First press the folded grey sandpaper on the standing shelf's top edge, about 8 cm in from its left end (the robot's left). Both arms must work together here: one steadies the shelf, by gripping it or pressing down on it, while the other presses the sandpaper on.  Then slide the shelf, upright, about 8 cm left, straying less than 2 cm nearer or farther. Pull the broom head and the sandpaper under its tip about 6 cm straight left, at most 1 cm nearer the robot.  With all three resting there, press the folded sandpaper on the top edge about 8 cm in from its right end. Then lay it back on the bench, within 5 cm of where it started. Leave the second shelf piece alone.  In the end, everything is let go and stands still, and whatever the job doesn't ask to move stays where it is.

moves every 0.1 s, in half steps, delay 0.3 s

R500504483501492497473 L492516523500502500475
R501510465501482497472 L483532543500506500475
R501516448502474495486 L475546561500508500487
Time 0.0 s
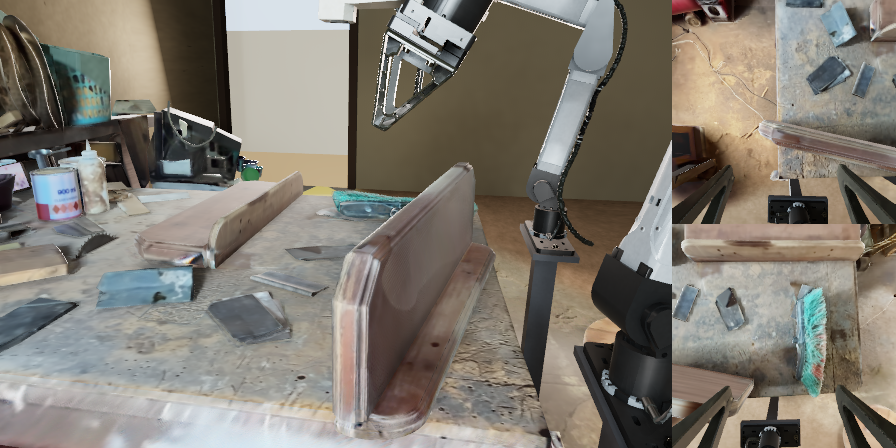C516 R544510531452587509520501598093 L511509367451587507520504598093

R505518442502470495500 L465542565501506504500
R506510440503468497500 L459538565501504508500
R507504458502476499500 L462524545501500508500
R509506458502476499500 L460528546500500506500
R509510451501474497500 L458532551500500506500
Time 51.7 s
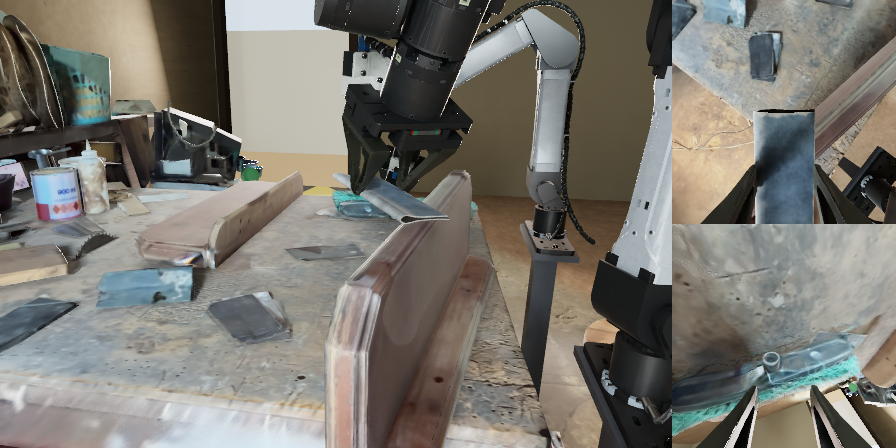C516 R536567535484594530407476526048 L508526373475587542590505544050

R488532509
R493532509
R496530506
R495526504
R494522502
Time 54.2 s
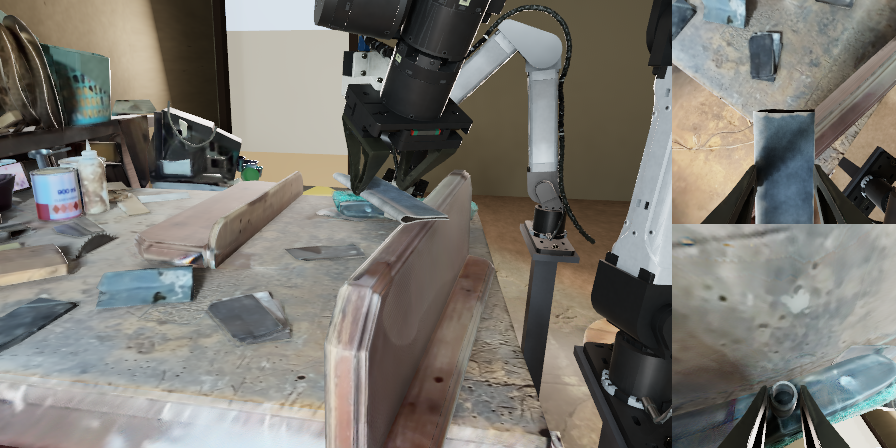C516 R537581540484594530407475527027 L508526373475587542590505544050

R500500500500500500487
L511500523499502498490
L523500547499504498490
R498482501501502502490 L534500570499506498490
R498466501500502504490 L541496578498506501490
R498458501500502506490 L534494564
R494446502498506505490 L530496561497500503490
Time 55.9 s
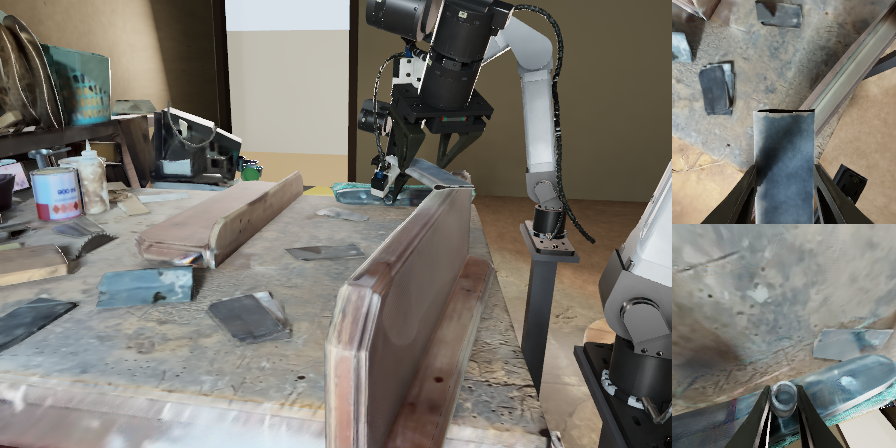C516 R532571541491598519411483542024 L524526407485589544596502529050

R510514498486506491490 L513496560500496506490
R506504498491502493490 L516496567502496506490
R506500498493502494490 L512494575502496506490
R509500494495500493490 L510492569502496506490
R507500484490500491490 L510488575503498507490
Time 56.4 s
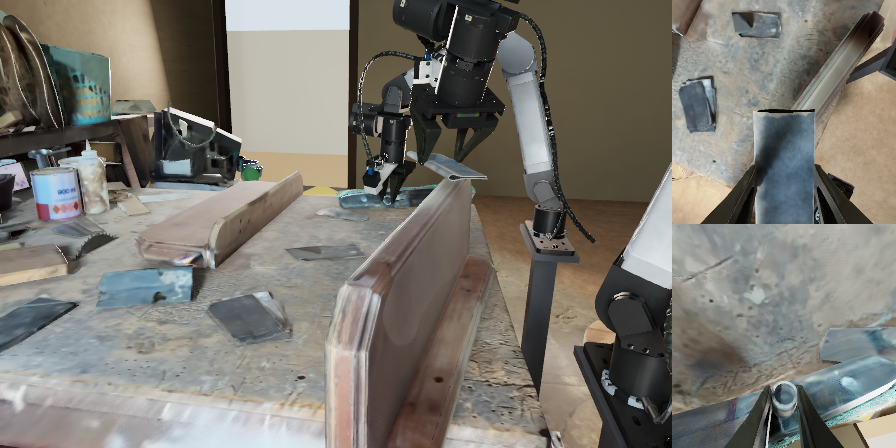C516 R532572542498599511414493551024 L532527420488590543597501524050

R503500475486498491490 L511484577505496507490
R502500471484496491490 L510484574506496509490
R502502461481494490490 L512486579506498509490
R501504452479492489490 L512486581505498507490
R502504450476492488490 L511484577505498507490
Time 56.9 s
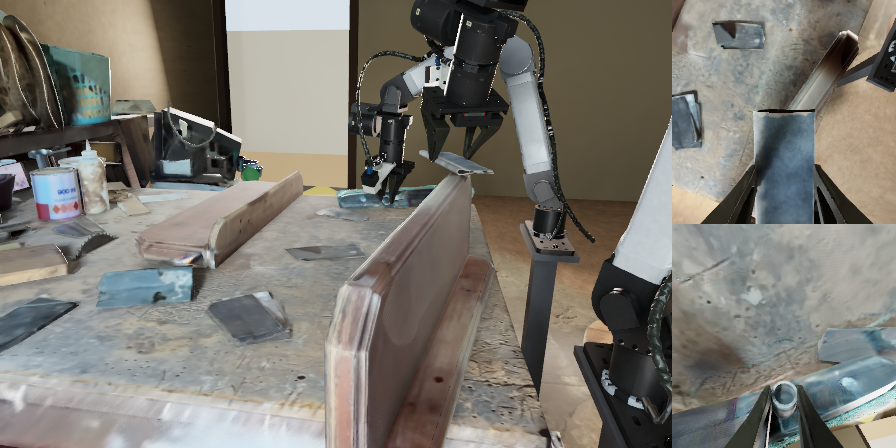C516 R531572543498600510414493551024 L539528433491590542598501520050

R500504440474490489490 L512490579507500506490
R502504433471490488490 L511496573507498506490
R503502437474490489490 L508496564507498508490
R506500438473490487490 L506498558507498508490
R509500441473490487490 L501498553507498508490
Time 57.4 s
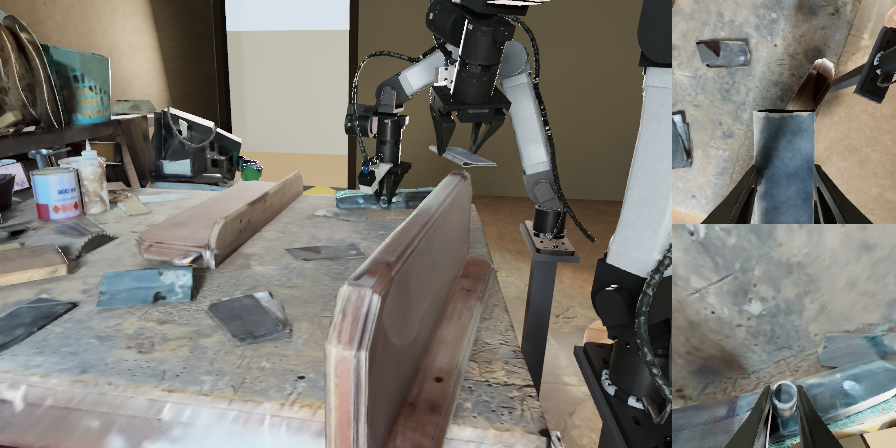C516 R529572540499600505414497551024 L544528447493591541599500516050

R509500441475490486490 L498498550507498508490
R512500444475490486490 L498496544507498508490
R514500443477490485490 L496496538507498508490
R516500447477492485490 L494494534509498507490
R516502448477492485490 L494494534509498507490
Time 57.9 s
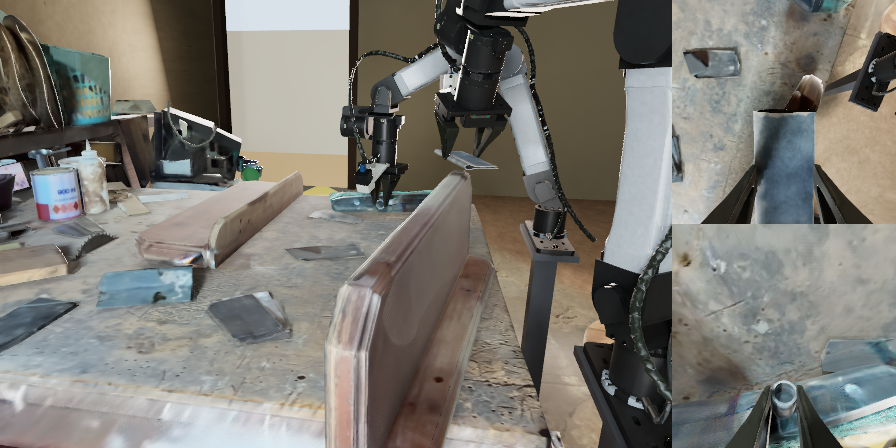C516 R527572536499600498413500549024 L548531455494591541599500515050

R516502448477492485490 L496496534507500508490
R517502446477492485490 L499498535507500506490
R517502444477490485490 L497500536507500506490
R517502446479490485490 L495494530507498508490
R520502451479492485490 L493490526507498508490
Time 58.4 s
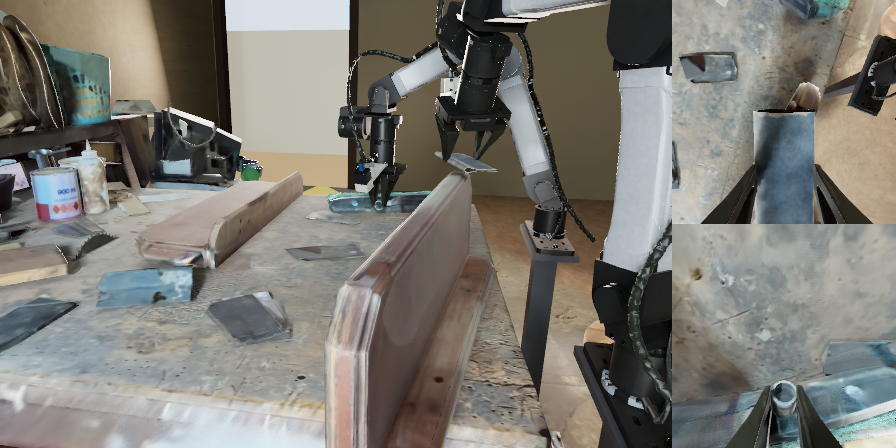C516 R526572534499600495412502548023 L549533458494591541599500514050

R521500455482492486490 L492486523507498508490
R523500459482494486490 L491488521507498508490
R523500459482494486490 L490488519507498506490
R524500463483494485490 L490490519507498506490
R526502468486494486490 L493490516507498506490
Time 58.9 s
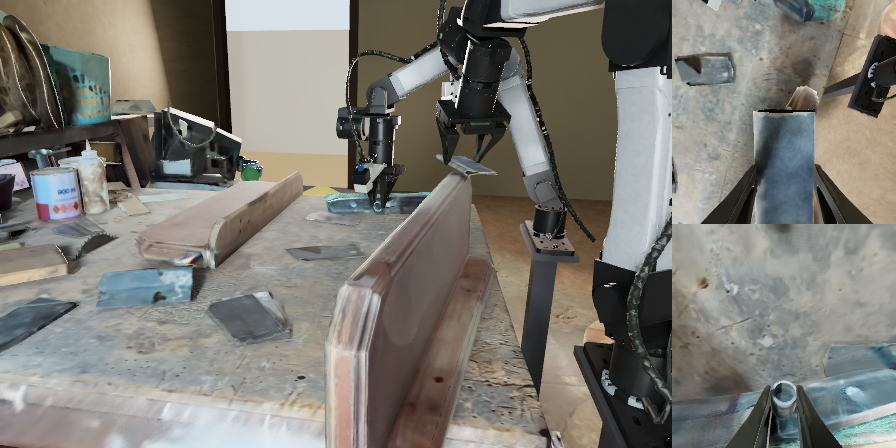C516 R525573532500600493411503546023 L550534460494591541599500513050

R527502476490496487490 L495494510506498504490
R525502486493498488490 L498496505
R521502494496500491490
R518502497499502492490
R517504500499502492490
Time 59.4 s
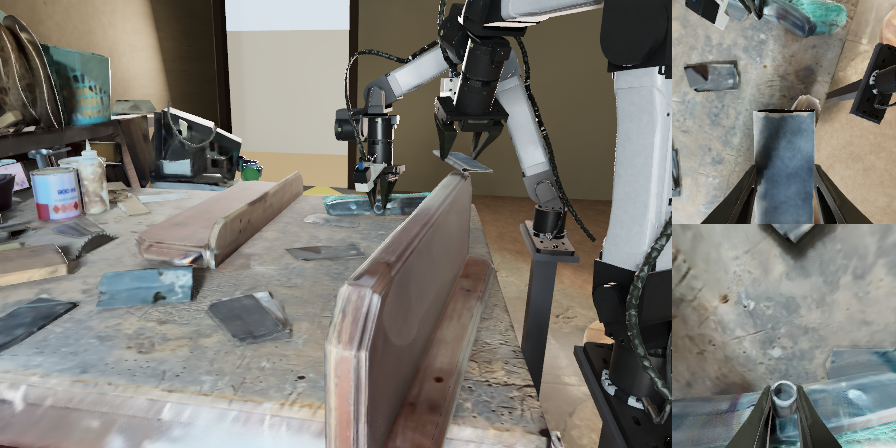C516 R526572528502599487410508543023 L549532462491589544599503514050

R515504500500502494490
R513504501500502494490
R510504503
R506504504
R504504505
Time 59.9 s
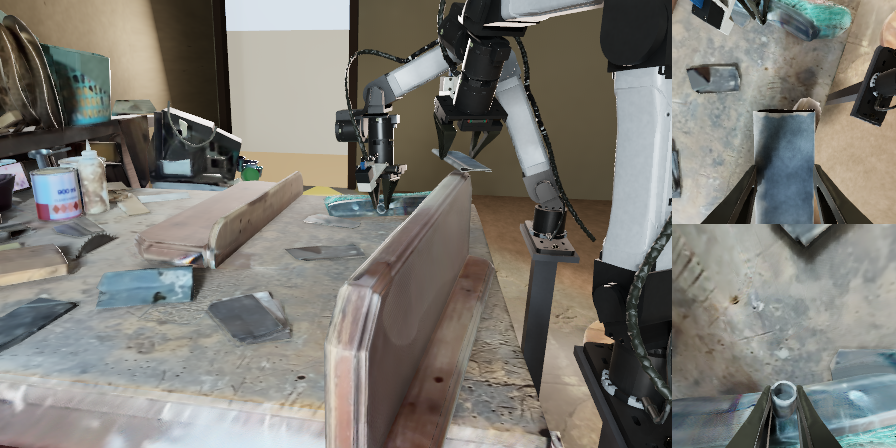C516 R527572527505599485410511542023 L548532463491589544599503515050

R502502506
R502502506
R501502504
hold
hold
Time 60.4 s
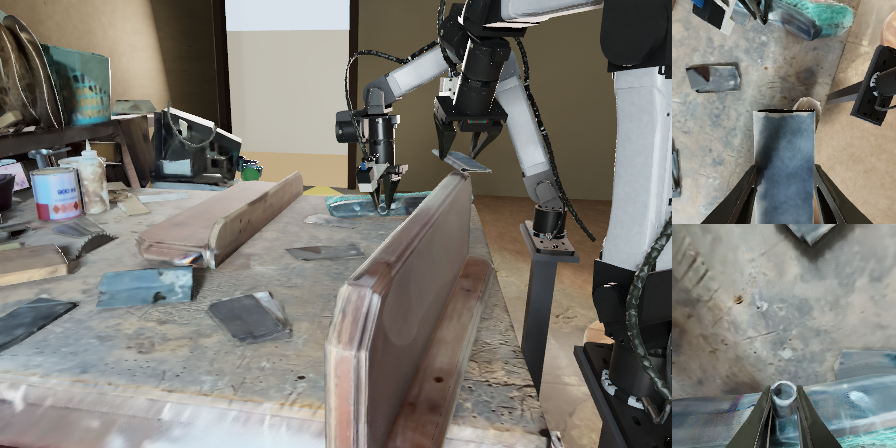C516 R528572527506599484410512542023 L548533463491589544599503515050

hold
L502496499
R497516508509502501490
R492528512516502502490
R487540516521502505490
R476544520525500509490
R473534519520500512532
R471522520513502512532
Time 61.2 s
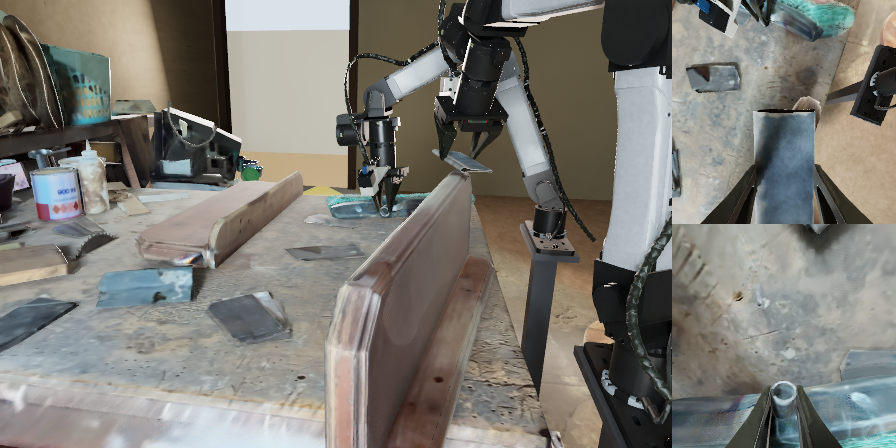C516 R529574527508599487410513542023 L548532462491589544599503515050

R461506522513500516520
R446490527514500525500
R444486526515500526500
R444486528515500526500
R444486526515498526500
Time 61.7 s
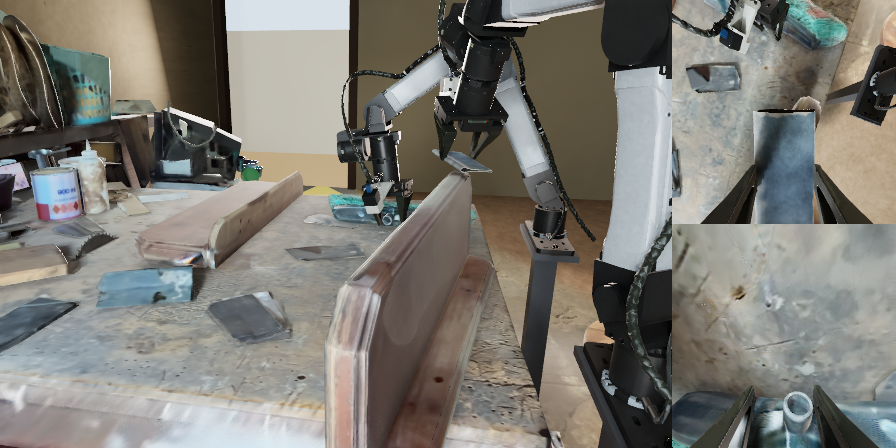C516 R533581526515598490411518543054 L548532462491589544599503515050

R447486523512498525500
R449476513517500526500
R455466505519500527500
R463450498528502528500 L500516500
R471440488532502528500 L500532500
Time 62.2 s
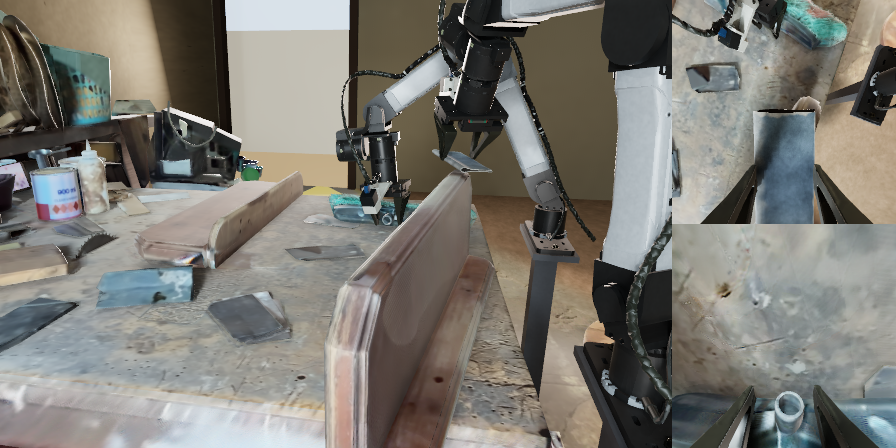C516 R531581527512599494411514543054 L548532462491589544599503515050

R480438488534504527500 L500540500
R483442496534506525500 L500536504
R484454504528508521500 L498520511
R485462506524508518500 L496512512
R487470505520506518500 L496518512
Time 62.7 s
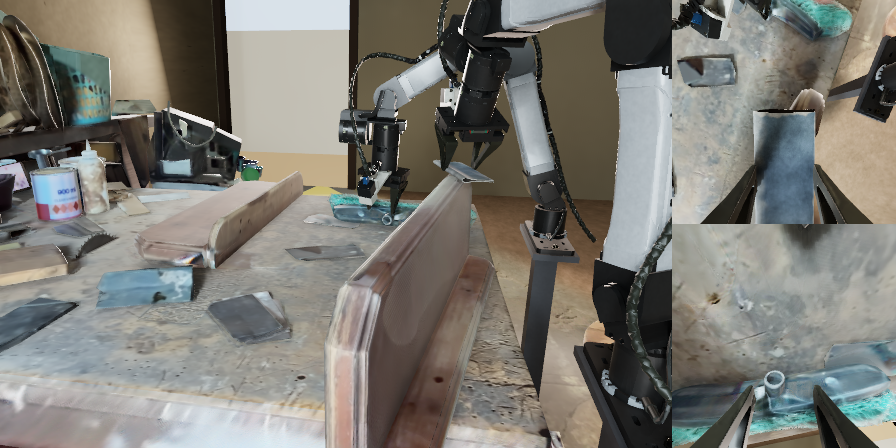C516 R527572525498599512410493543054 L549537461492590542599502515050

R490472502517504517500 L497522510
R489472500515504516500 L498526511
R485474500512502515500 L497528510
R485476500512502515500 L495528510
R487476499512502515500 L497528510
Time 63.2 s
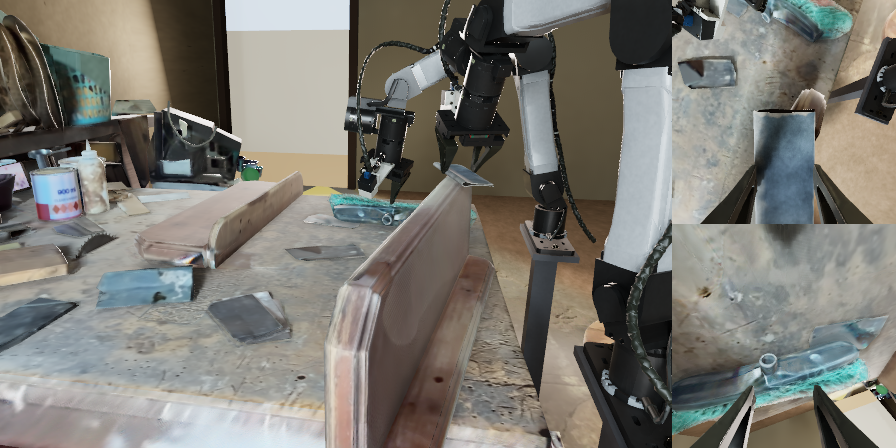C516 R526566525492596526412481543054 L549538461491589544599503515050

R487474499510502515500 L497528510
R487480499508502514500 L498528511
R487486501504502511500 L498528511
R489492500502500510500 L497528510
R489494500501500508500 L495528510
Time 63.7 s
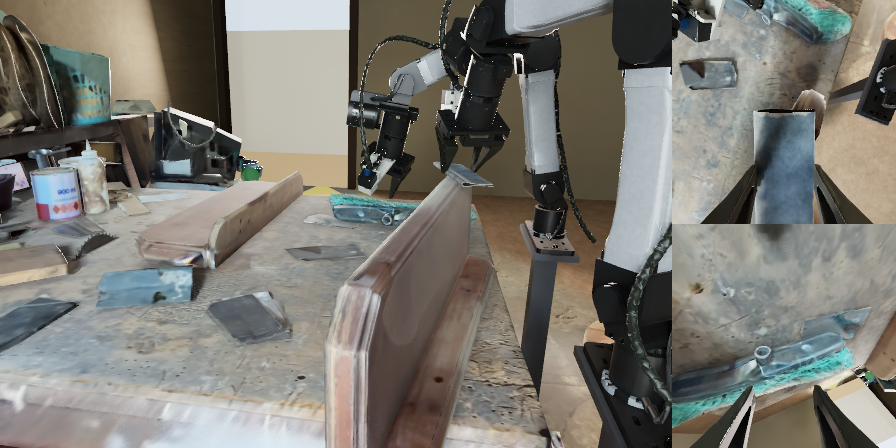C516 R526563525489594533413475542054 L549538461490589545599503515050

R489494498499500509500 L497528510
R489494498499500509500 L498528511
R490494497499500509500 L498526511
R492496497500500506500 L497528510
R495498498 L497528510
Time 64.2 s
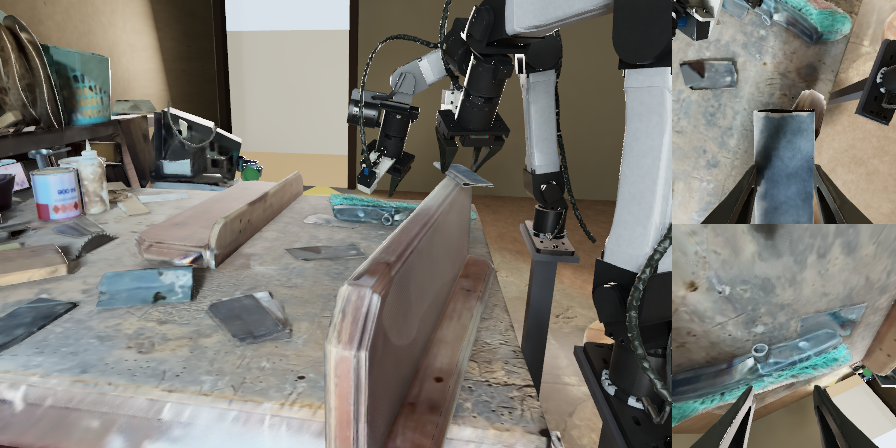C516 R525562525488593535414473542054 L549538461490589545599503515050

R497500497 L497526510
L497526510
L497526510
L497526510
L497502510495494498490
